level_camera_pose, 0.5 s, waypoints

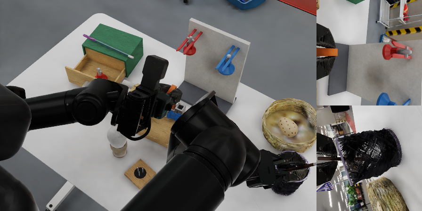R 366 849 426, 91 34 23, -11 -33 94, 9. L 42 827 653, 40 57 72, 88 -1 -48, 14. Camera 967, 0 81 59, 100 0 0
R592712356591534523489467594009 L510707413540557572588499452014

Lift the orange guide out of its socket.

R587709355591534523489467594030 L510701414540557572588500452000
